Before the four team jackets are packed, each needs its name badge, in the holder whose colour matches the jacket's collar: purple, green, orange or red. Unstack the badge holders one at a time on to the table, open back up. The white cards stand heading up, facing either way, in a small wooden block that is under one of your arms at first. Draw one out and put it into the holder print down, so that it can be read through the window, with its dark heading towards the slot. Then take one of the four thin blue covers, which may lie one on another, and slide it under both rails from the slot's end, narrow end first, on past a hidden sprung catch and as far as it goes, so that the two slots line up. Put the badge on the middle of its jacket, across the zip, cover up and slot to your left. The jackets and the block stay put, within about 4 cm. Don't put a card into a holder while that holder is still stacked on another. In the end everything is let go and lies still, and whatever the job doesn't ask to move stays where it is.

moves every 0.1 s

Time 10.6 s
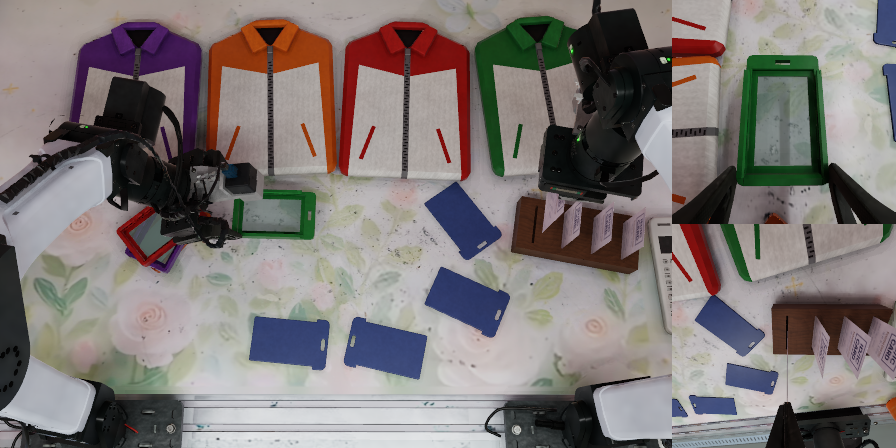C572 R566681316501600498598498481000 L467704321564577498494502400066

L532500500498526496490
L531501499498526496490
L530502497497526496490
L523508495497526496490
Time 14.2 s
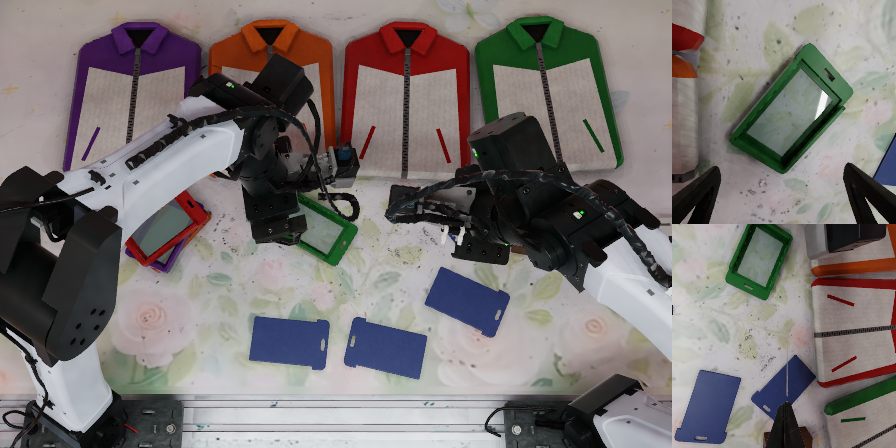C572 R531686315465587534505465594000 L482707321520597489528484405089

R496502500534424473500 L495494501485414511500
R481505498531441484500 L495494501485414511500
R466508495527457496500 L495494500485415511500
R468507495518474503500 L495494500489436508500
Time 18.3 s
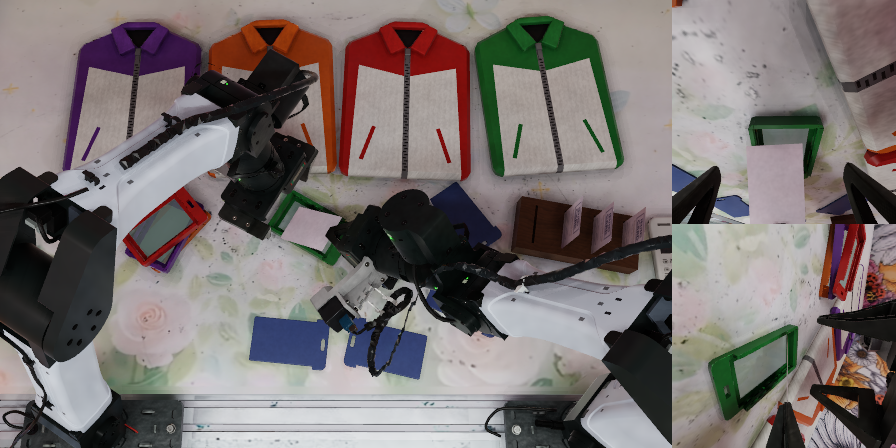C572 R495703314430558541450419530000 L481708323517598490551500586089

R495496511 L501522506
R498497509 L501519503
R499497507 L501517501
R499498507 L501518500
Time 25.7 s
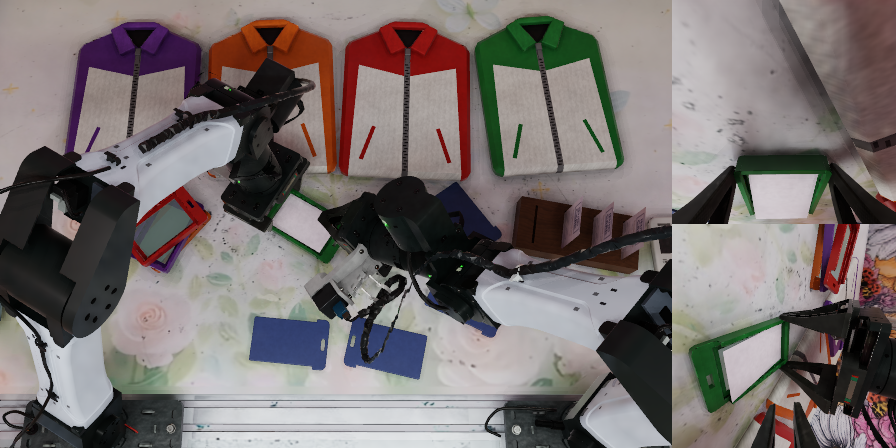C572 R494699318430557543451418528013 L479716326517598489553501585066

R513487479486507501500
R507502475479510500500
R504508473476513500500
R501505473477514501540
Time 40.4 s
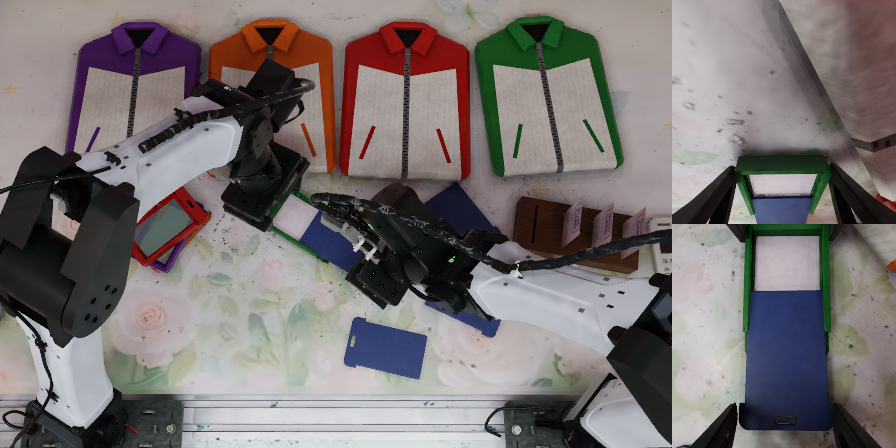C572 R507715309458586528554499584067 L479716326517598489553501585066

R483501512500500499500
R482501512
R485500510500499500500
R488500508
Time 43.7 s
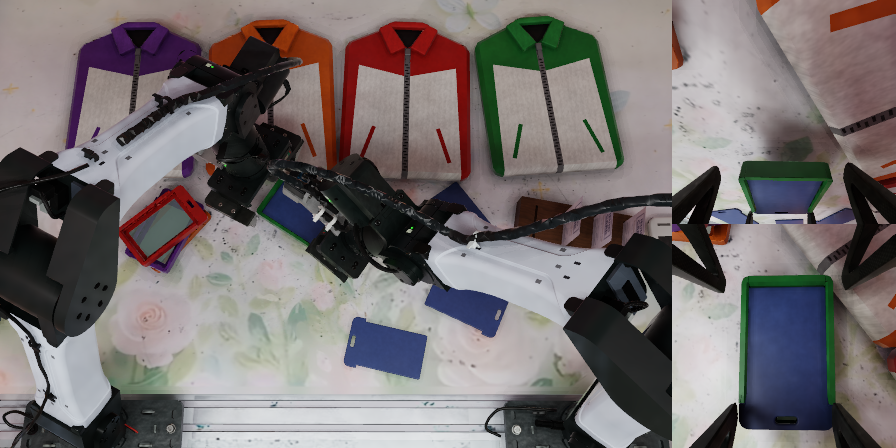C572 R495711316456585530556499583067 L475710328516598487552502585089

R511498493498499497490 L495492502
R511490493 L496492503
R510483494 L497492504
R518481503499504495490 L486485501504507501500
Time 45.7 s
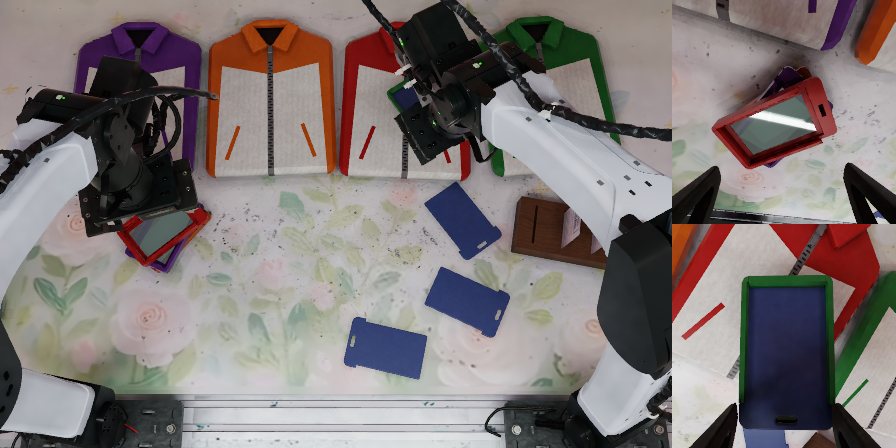C572 R535694348506594533586479546067 L439699317501600498598499520089

R545509519492515484490 L495504506504553503500
R547508518492515484490 L496504505503557502500
R546508517492515484490 L496504505503555502500
R547509516492515484490 L496505504503557502500
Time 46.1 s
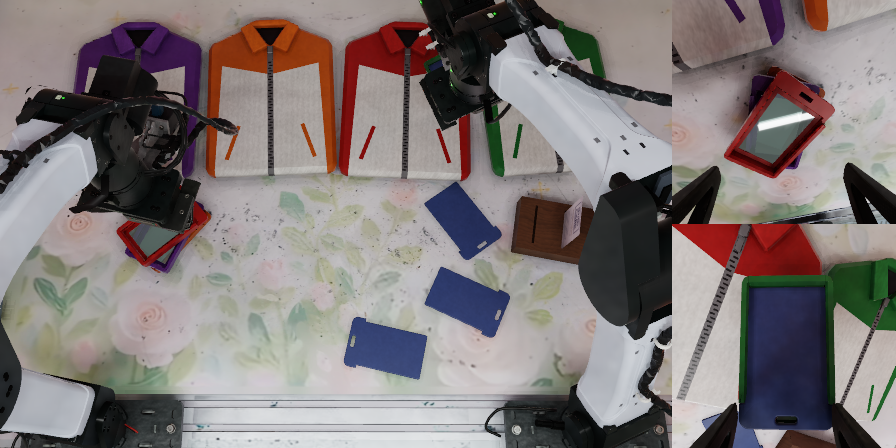C572 R546693357519594529590471534067 L439699318501600499595498468089

R548510516491516484490 L496505504503558502500
R546510514491515484490 L496505504503556502500
R536511505498533493490 L496505504502540502500
R525513494505550501490 L496505504502524502500
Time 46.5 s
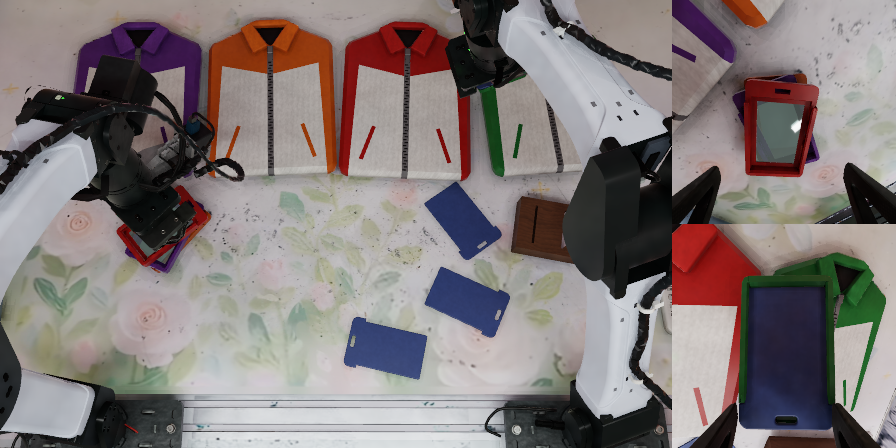C572 R555692364530592524593466514067 L439699318502600500570499429089

R516513488512564508490 L496505504502512502500
R513512491517572511490 L496505504502506502500
R511512493520576512490 L497505504502503502500
R511512494521579513490 L497505504
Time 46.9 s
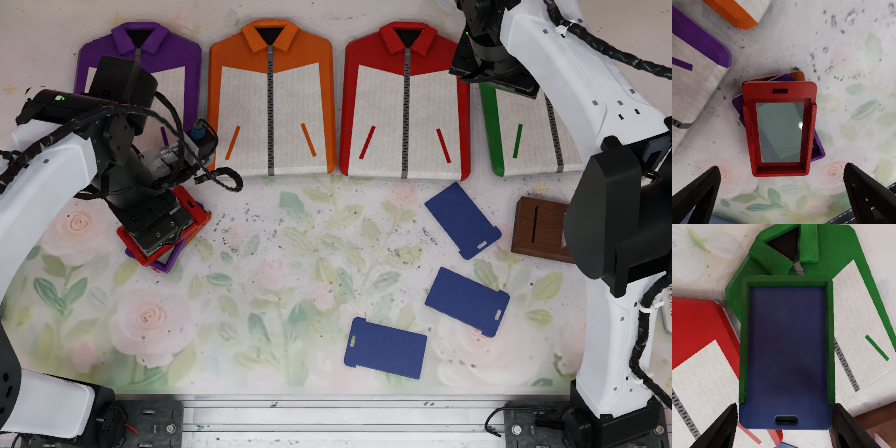C572 R555692363531593520584484448067 L438699318501600500564500423089

R510512494522580513490 L497504503
R511512495522580513490 L498503502
R522515504515563504490 L499502502
R534517514507546495490
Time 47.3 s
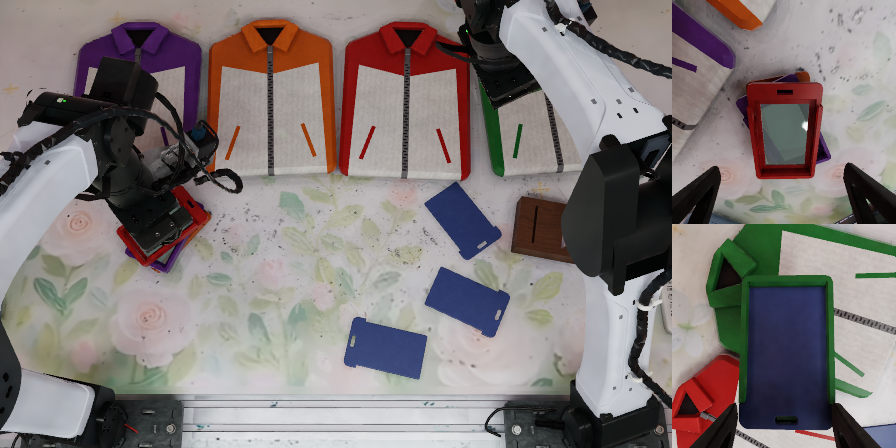C572 R554692363530593520537508407067 L438700319500600502563501423089

R539520517500531489490
R539533507494524485490
R534543495491520483490
R524541488490516486490
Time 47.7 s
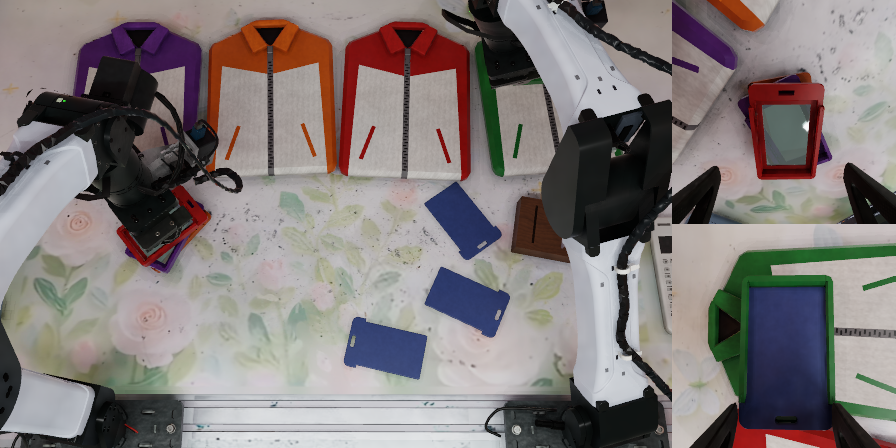C572 R562699372540591514508512401067 L438700319500600502564502423089

R520536487491513488490
R516526488493508490490
R515521489494503491490
R514519489494499492490
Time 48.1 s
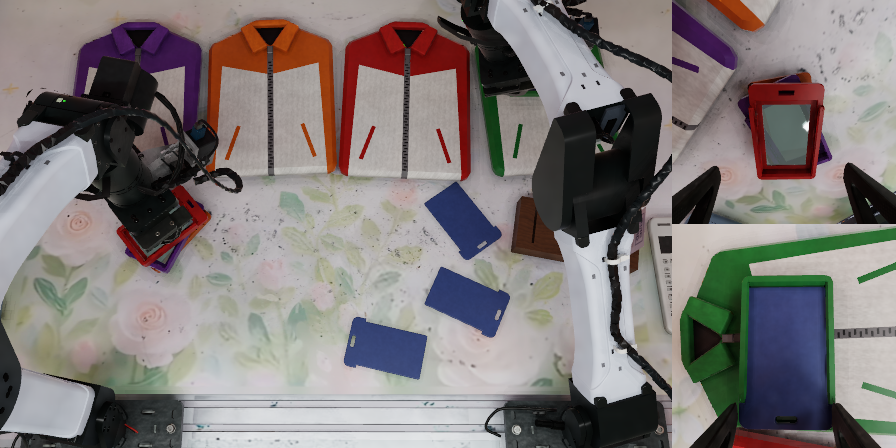C572 R563705372543590509501510400067 L438700319500600502564502423089

R513522489493497492490
R513516490494498492490
R512508493496498493490
R511506492496498493490
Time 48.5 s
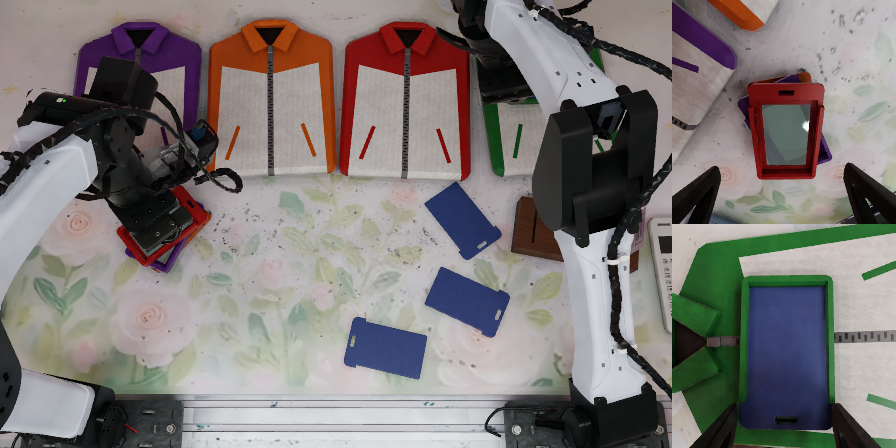C572 R564709371544589509502509400067 L438700319500600502564502423089

R511506491495498493490
R510505490495498494525
R509505490494499495525
R508503491495499495517
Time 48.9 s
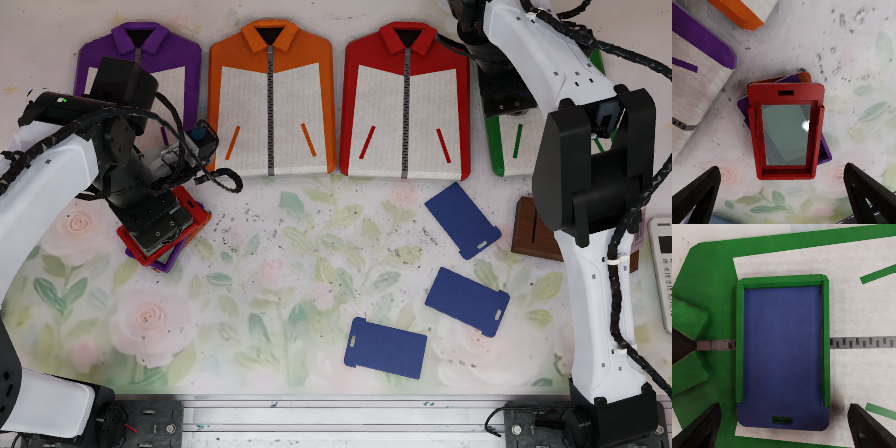C572 R565711370546588508503507400090 L438700319500600502564502423089

R507499494497499496500
R506500495497500497500
R504500495497500498500
R503493497
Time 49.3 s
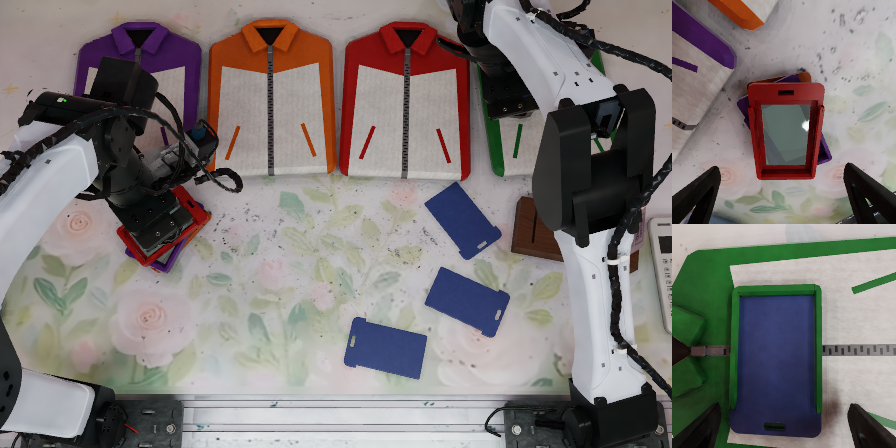C572 R566710369549587506504504400090 L438700319500600502564502423089

R501488499
R500481500
R499478501
R499480500
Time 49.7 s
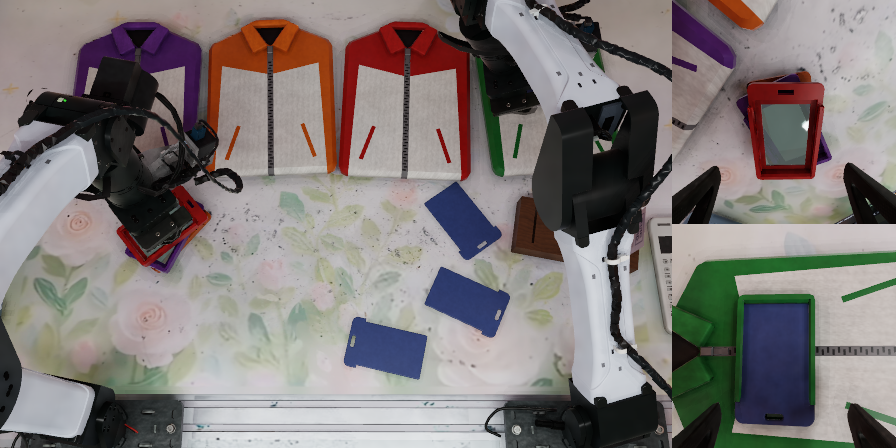C572 R566707369549587505504503400090 L438700319500600502564501423089

R499485500
R500487499
R500489498
R499487499
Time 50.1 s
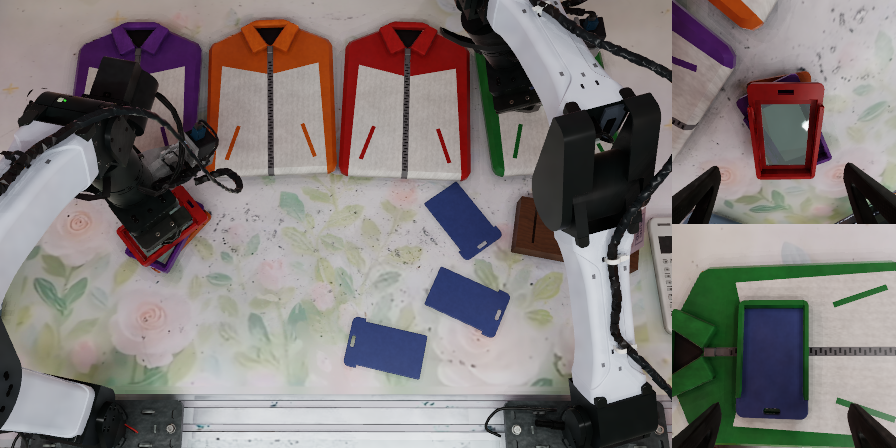C572 R566704367550587504505502400090 L438700319500600502564501423089

R499485500
R499483501503500501500
R499482500503500501500
R499484501503500502500
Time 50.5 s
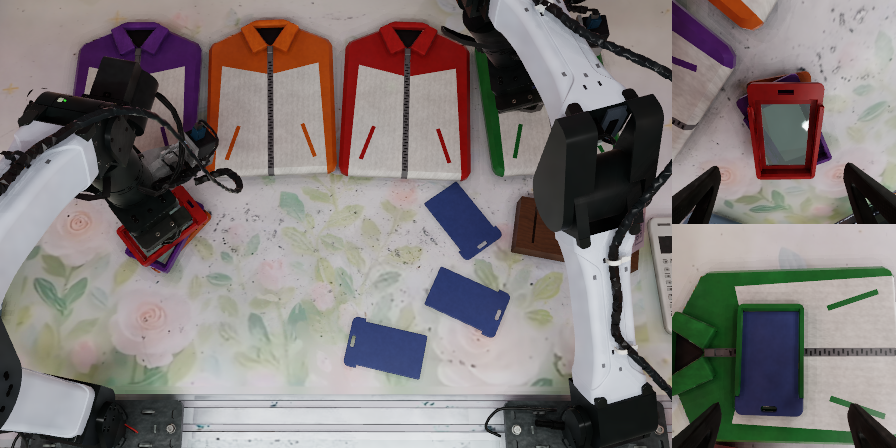C572 R567702367550587503505501400090 L438700319500600502564501423089

R499486502503501502500
R498490503503501502500
R497491503503500502500
R498493503503500501500
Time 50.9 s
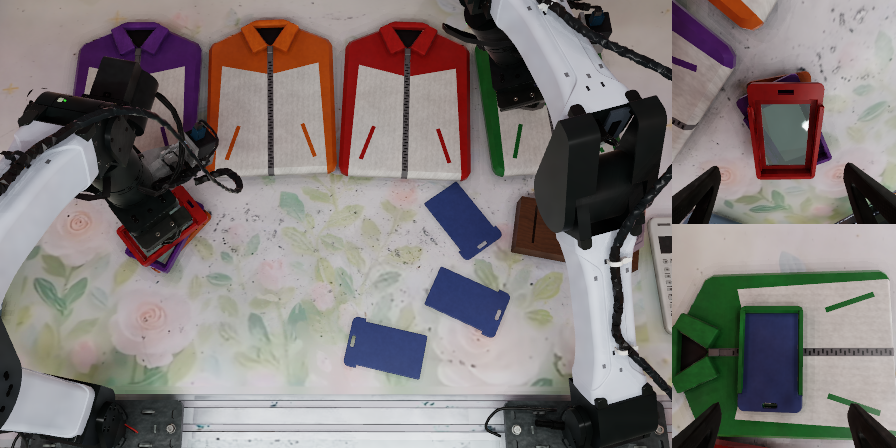C572 R567700367550587504505502400090 L438700319500600502564501423089

R498494503503501501500
R498494503
R499495502
R499496502
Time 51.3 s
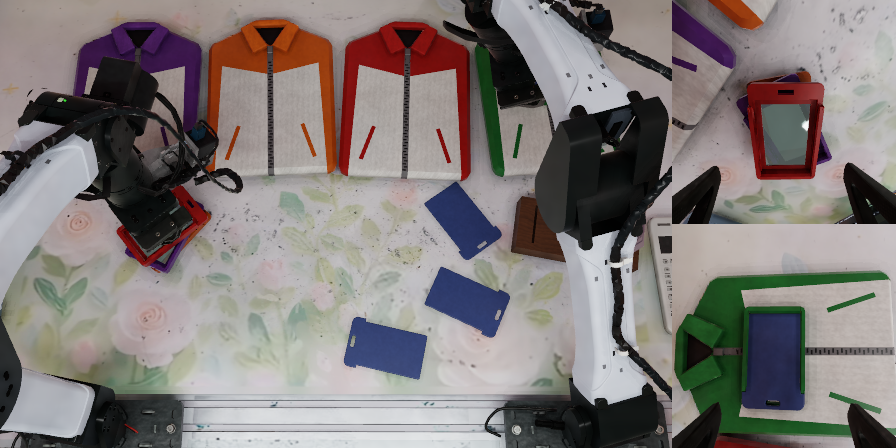C572 R567699367549587505505503400090 L438700319500600502564501423089

R499498501
hold
hold
hold
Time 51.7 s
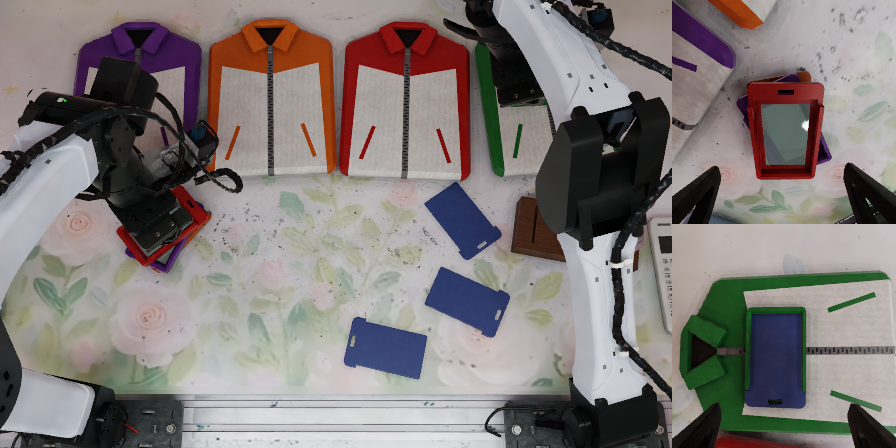C572 R566698367549587506504504400090 L438700319500600502564501423089

R502498489497492503460 L501511498
R504496478495485505460 L502523497
R504493470493478507460 L501529497
R500491475494474509481 L501530498
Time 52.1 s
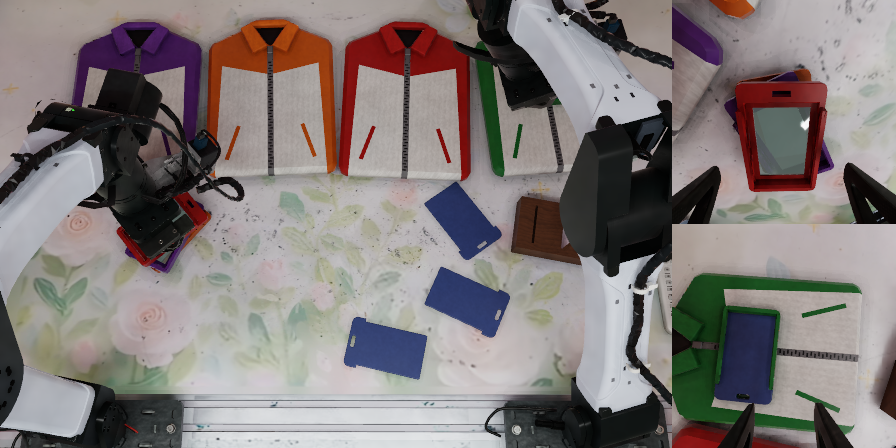C572 R568695358546588506516499401038 L438706318499600500564500423089

R500496478494472510490 L502521503
R501502477492472510500 L502515504
R501505475490471510500 L502510503
R499503475491471510500 L501507501
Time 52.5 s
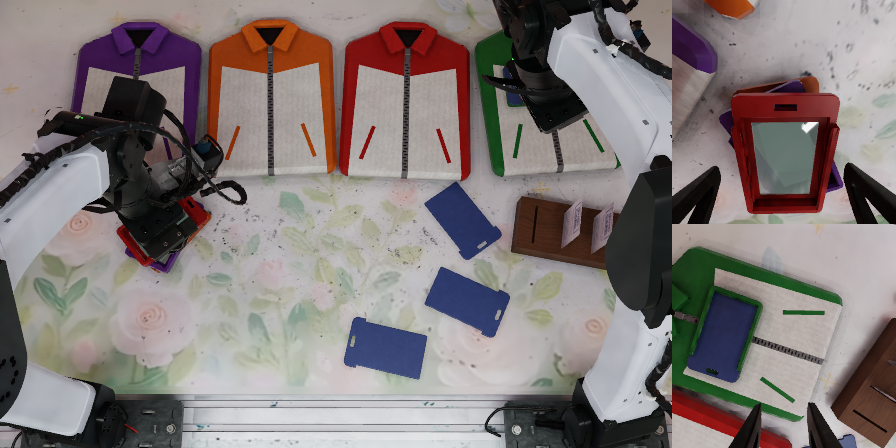C572 R571691348538592510540494408033 L438709319500600501564501423089

R499502473491470510500 L501505499
R498502472491470510500 L501505498
R499502472490470510500 L501505497
R499502472490470510500 L501505497
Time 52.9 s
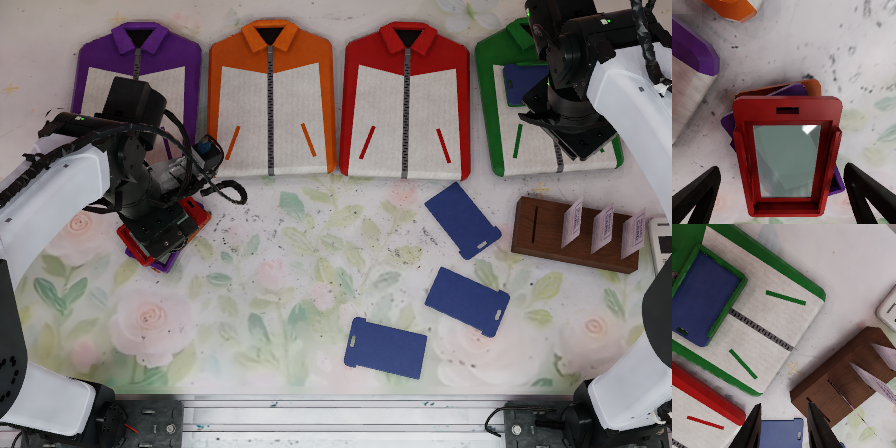C572 R573687338528595511562491422033 L438710319500600502564502423089

R498503470489469511500 L500504498
R498503469489469511500 L501502499
R498503467489469511500
R498504466488469510500
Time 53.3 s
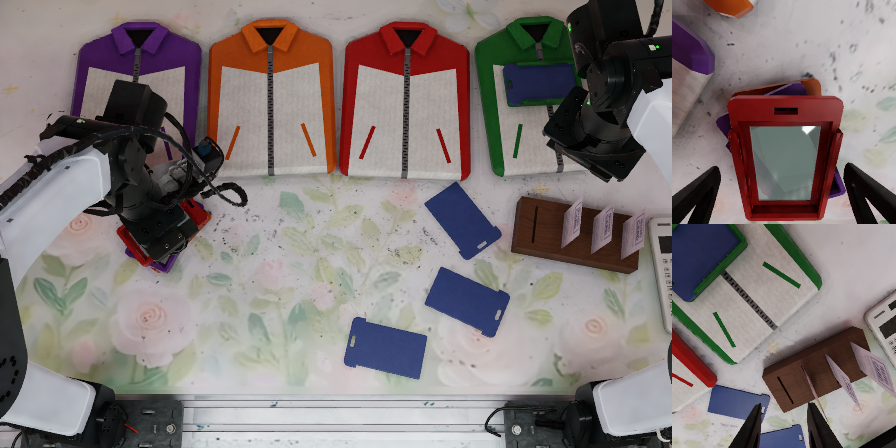C572 R575684328518598510580492441033 L438710319500600502564502424089

R495506474490476508500
R495508477491478508500
R495510479491480508500
R497510478491482508500
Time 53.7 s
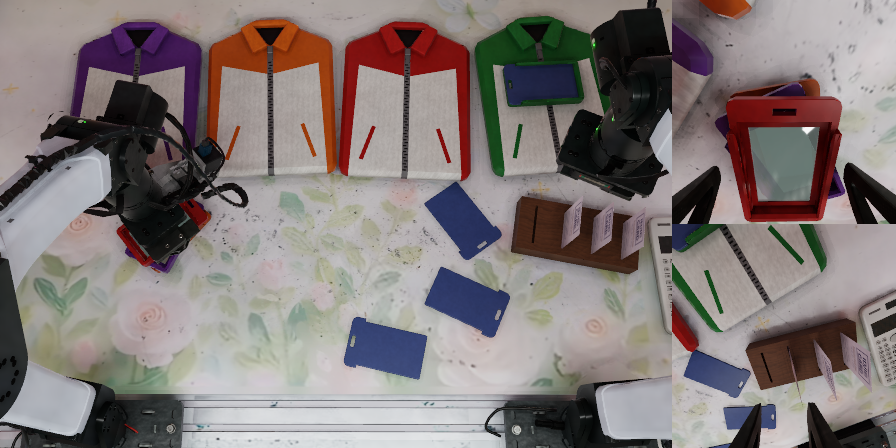C572 R576683321512599507590492458033 L438710318500600502564502423089

R496508482493485507500
R494512486493486507500
R494515489494487507500
R494517491494487507500
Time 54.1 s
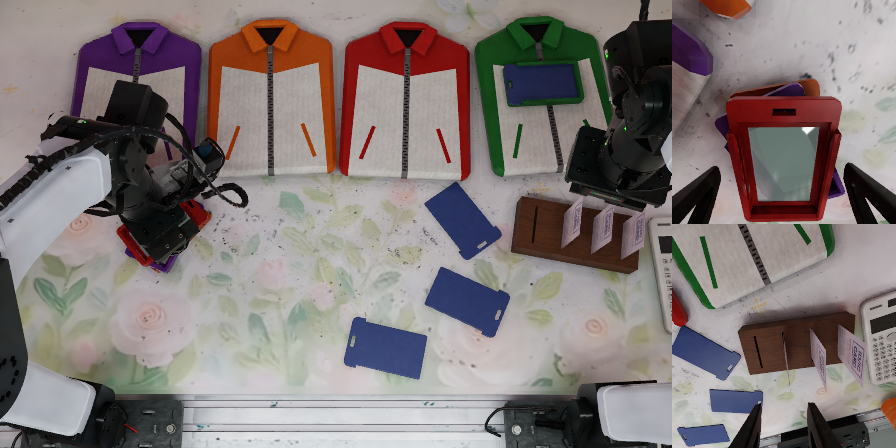C572 R577684317508600503595493468033 L438710318500600502564502423089

R495517492494488507500
R494516493495488507500
R494516493495489507500
R494514495496491506500
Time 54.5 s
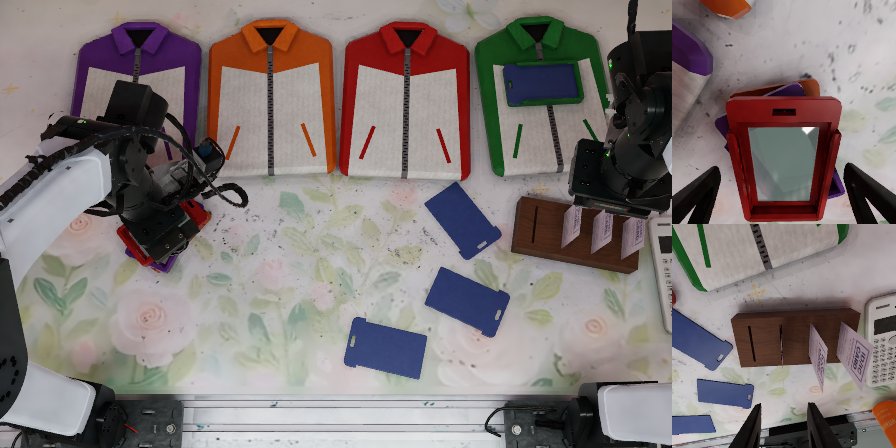C572 R577686315506600499597494477033 L438710318500600502564502423089

R494511498497494505500
R494509500498496505500
R494509500498497505500
R494509500499497505500
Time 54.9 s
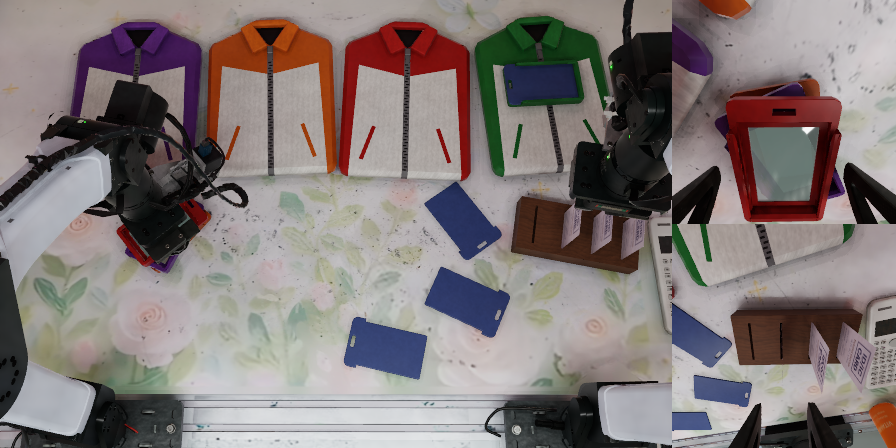C572 R577687314505600499598495480033 L438710318500600502564502423089

R494509500499498505500
R494508500499498504500
R496506501
R497504502
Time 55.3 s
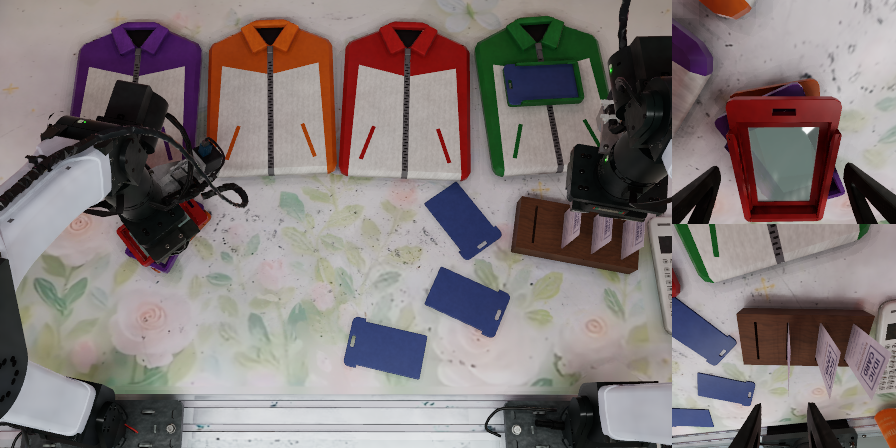C572 R576688314502600499598498482033 L438710318500600502564502423089

R499503501
R500503500
R500503499
R501502499
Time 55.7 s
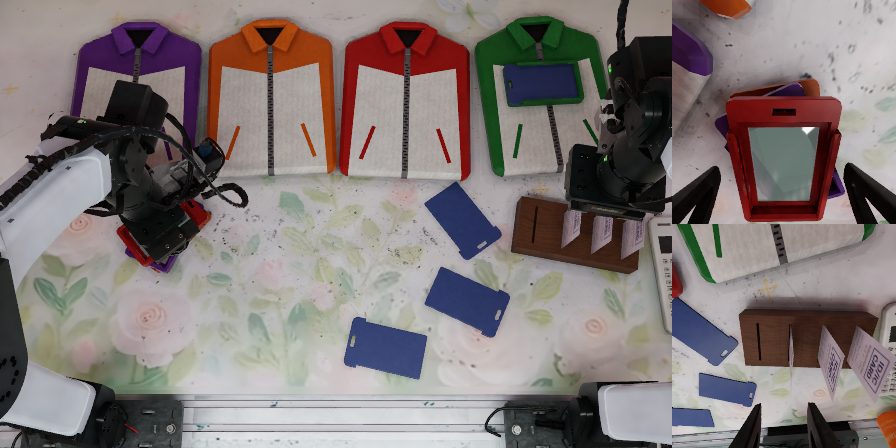C572 R575688315501600499598499482033 L438710318500600502564502423089

hold
hold
hold
hold
R501508500500501499500 L500500500499500500466
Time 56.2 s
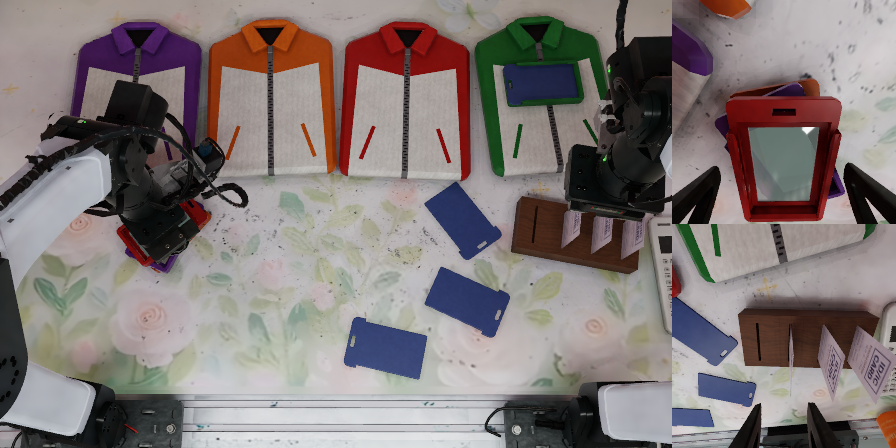C572 R575689314501600499598499482033 L438710318500600502564502423082

R502516501 L500500500499500500466
R502522501 L500500500500500500481
R502523503 L500500501500500500491
R502517505 L500494500500500500491
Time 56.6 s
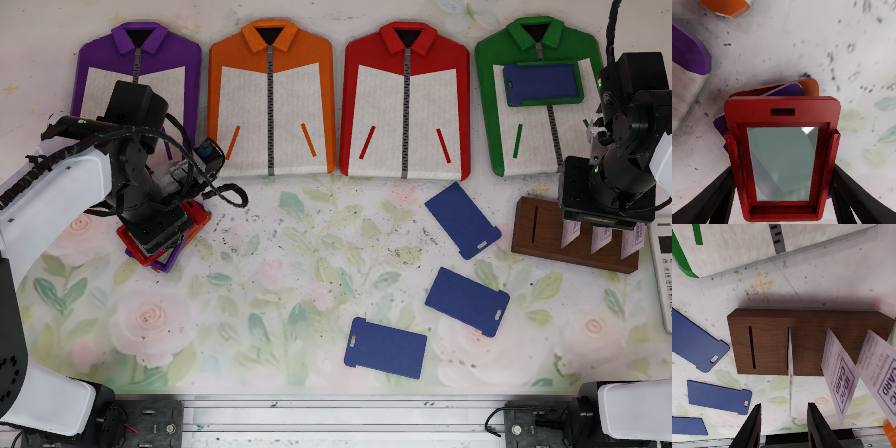C572 R576696313501600496598498482033 L438711318500600501564501423066

R502511506 L500488500500500500491
R501505506 L500477500
R501502504 L500466503
R501501503 L513467504503508500490
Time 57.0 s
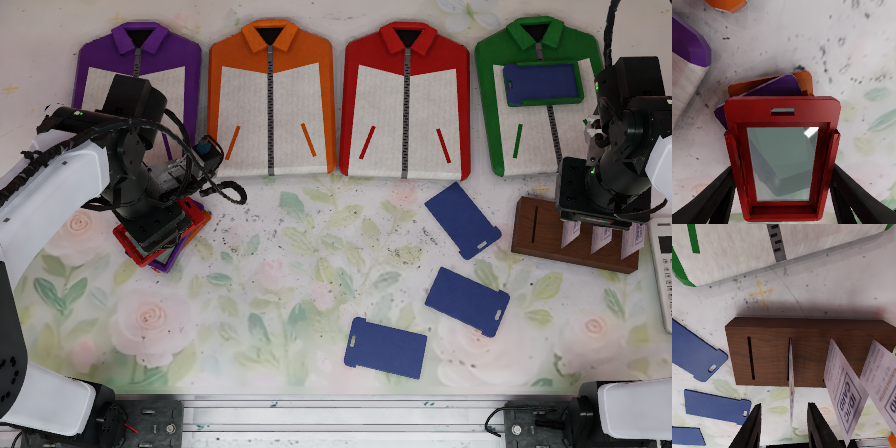C572 R576698315501600498598499482033 L438708317499600498564499423066

L525472501503515499490
L537483497502521500490
L541491497502524500490
L530493501502518499490
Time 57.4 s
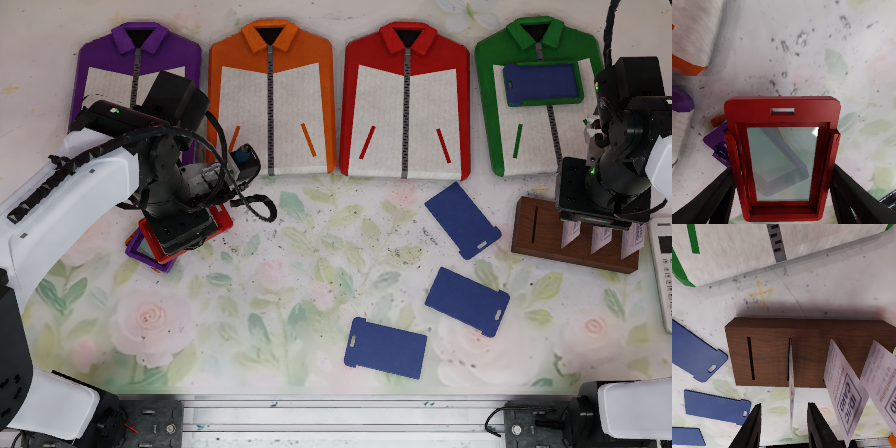C572 R576698315501600498598499482033 L450702316499600500547500412066

L530498502502518499490
L533500503502519499490
L528499504503517499490
L534499505503519499490
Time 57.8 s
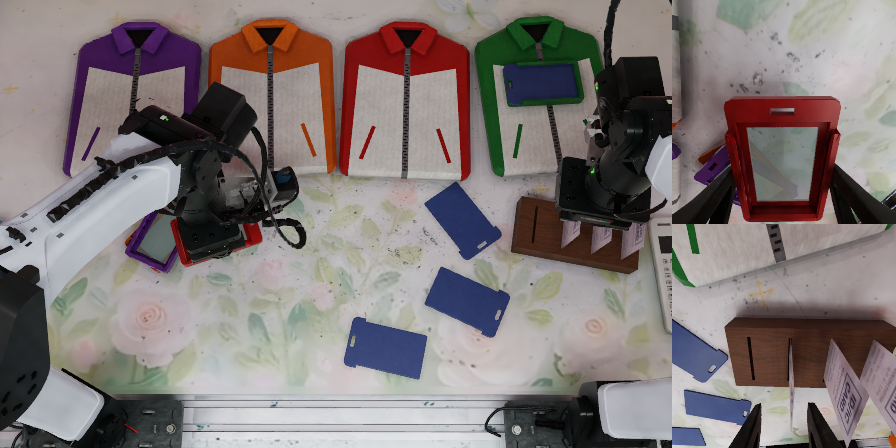C572 R576698315501600498598499482033 L459704313499600498531499405066

L537499506504520498490
L531498508504516498490
L535499506504519498490
L537499506503520498490
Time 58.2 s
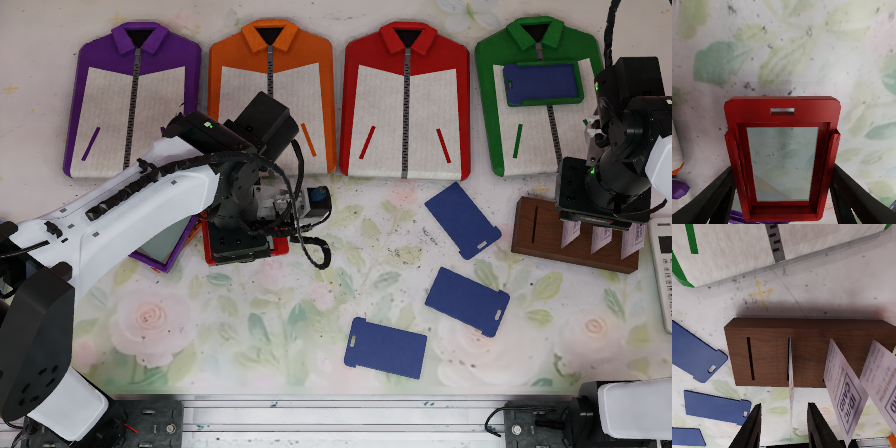C572 R576698315501600498598498481033 L469705313499600498514498401066

L531498508503517498490
L536499505503519498490
L537500504503520498490
L532499506503517498490
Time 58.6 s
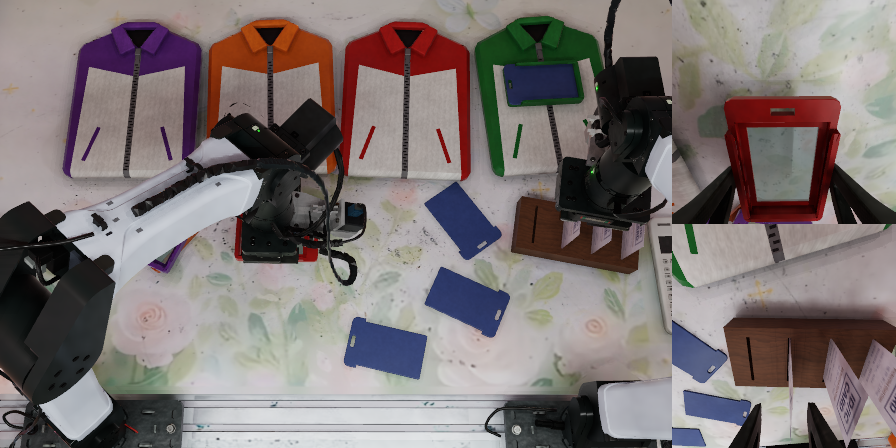C572 R576698315501600498598498481033 L480707312499600499495499400066

L535500504503519498490
L537499504503521498490
L532498505503517498490
L535499502502520498490
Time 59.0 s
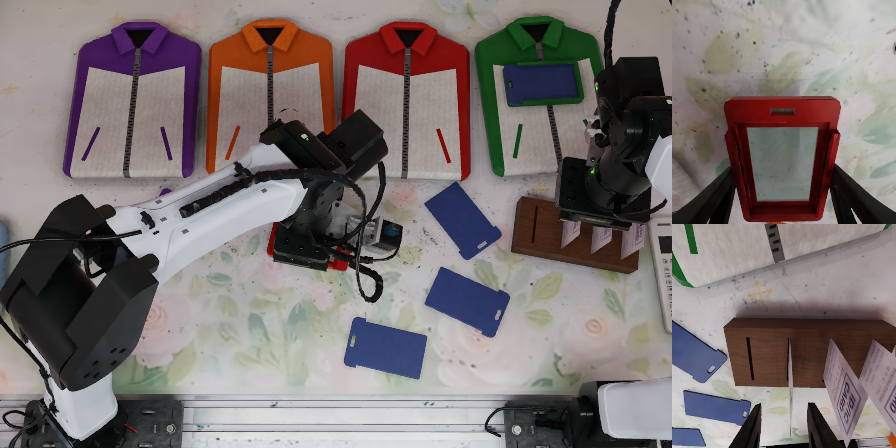C572 R576698315501600498598498481033 L490708311500600499477499403066

L536501501502521498490
L530500503502518498490
L531504501502520499490
L531507501502521499490
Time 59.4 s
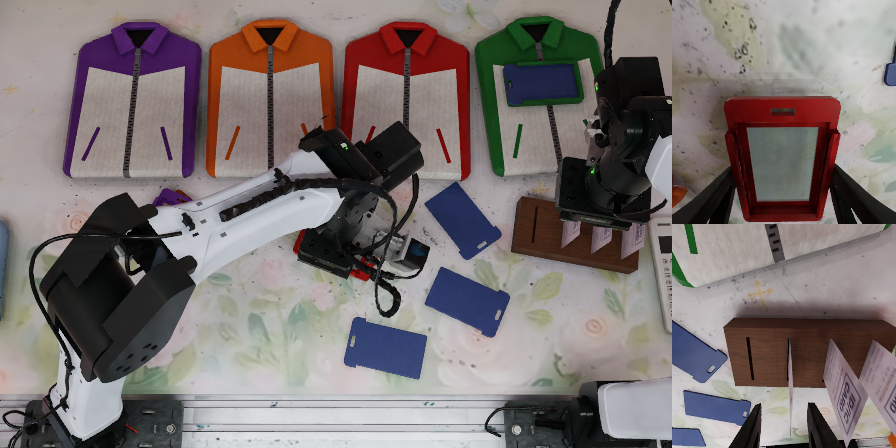C572 R576698315501600498598498481033 L500710310500600500460500408066

L524512504502516499490
L515515504502511499490
L506511505502506498490
L504508507502504498490
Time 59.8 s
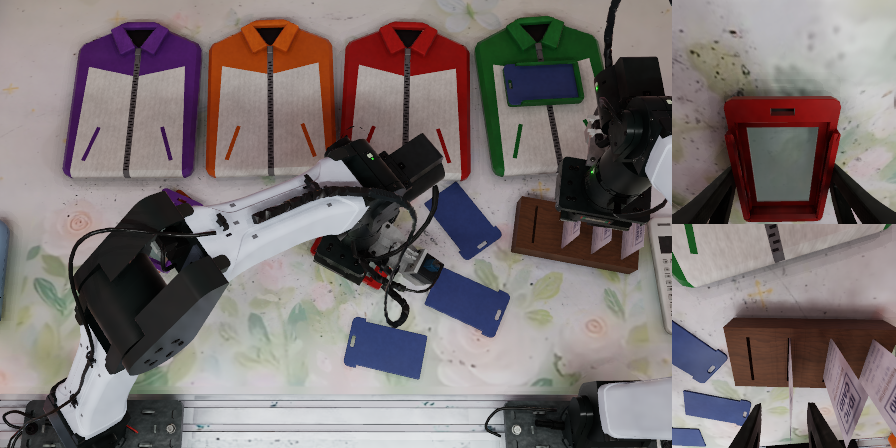C572 R576698315501600498598498481033 L504715310500600499451499413066

L503506506502503498490
L502506505502502499490
L501505504
L501503504
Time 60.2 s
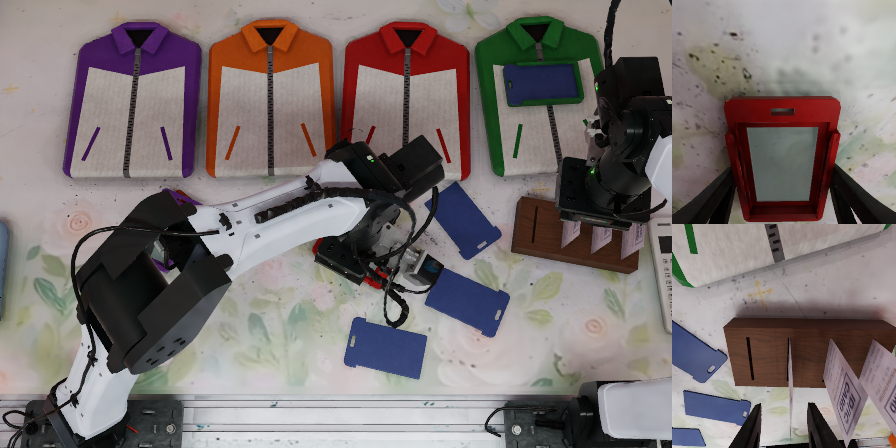C572 R576698315501600498598498481033 L505716310501600500451500413066

L500502505501502499525
L500502505501501499525
L500502505501502499517
L500502503
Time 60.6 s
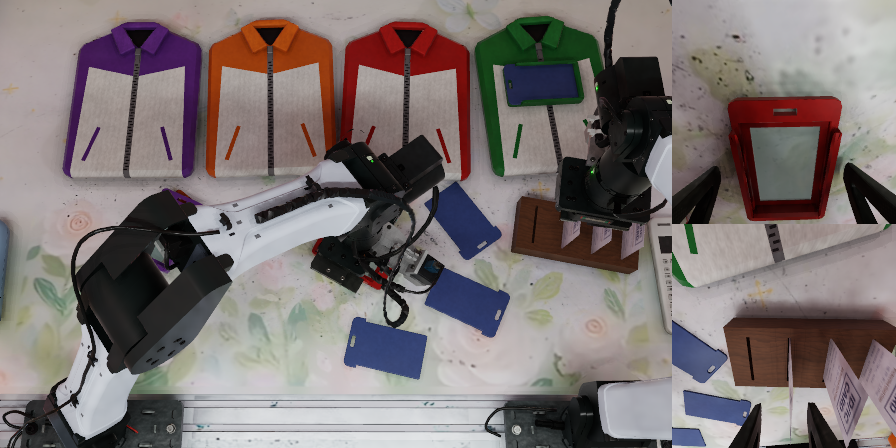C572 R576698315501600498598498481033 L505716310501600500449501414089

L499502503
L499501502
L499494501
L499488500
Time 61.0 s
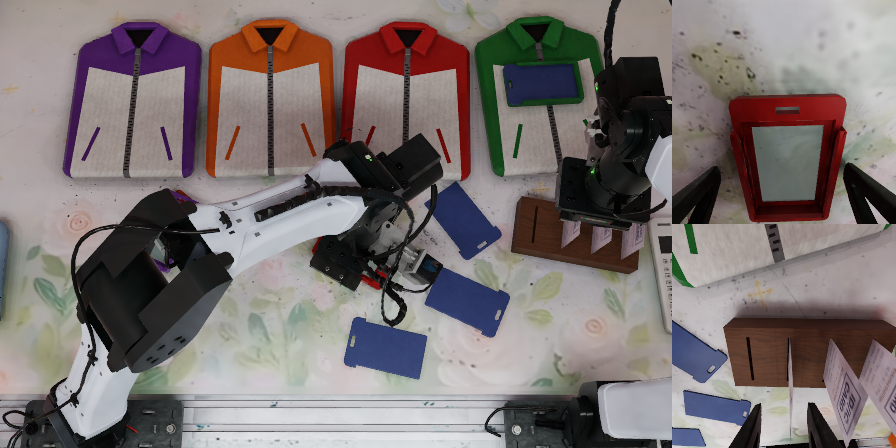C572 R576698315501600498598498481033 L505716311501600500449501414089

L499477500
L500466500
L496462493498496492500
L490462483496493485500
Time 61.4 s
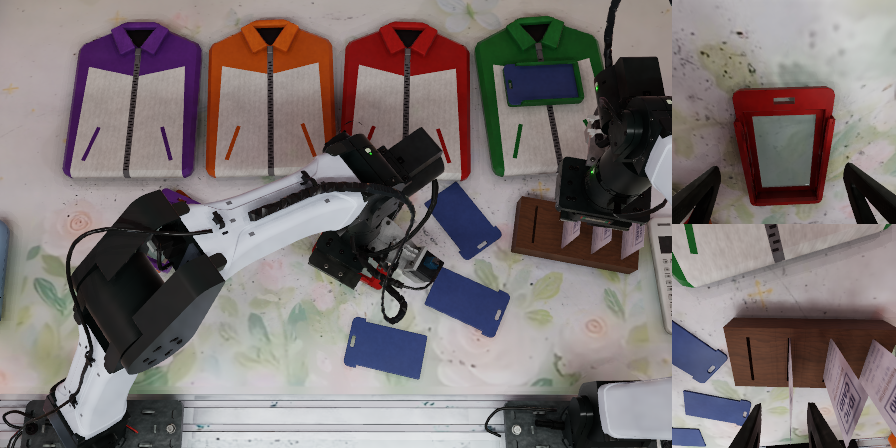C572 R576698315501600498598498481033 L503712310502600498449500414089

L481468471494490479500
L483472467493488475500
L489478467493488472500
L494481469492488471500
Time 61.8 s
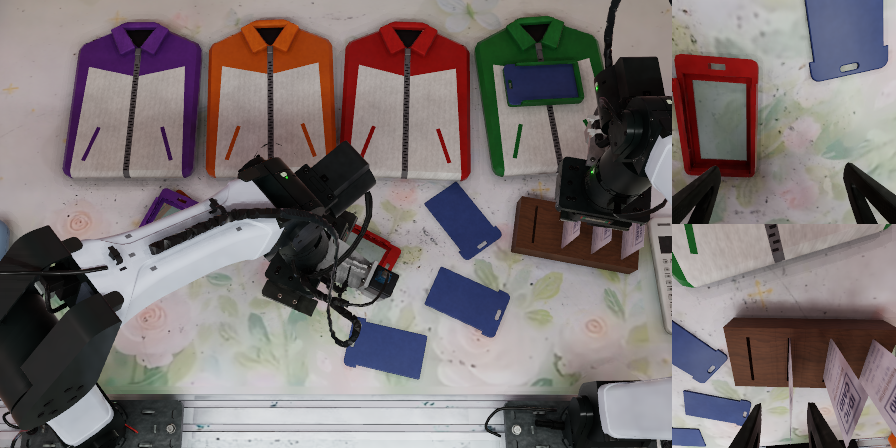C572 R576698315501600498598498481033 L493708300517598492457500409089

L503483481495491476500
L506482483496491477500
L507483485496492478500
L501484481495492479500
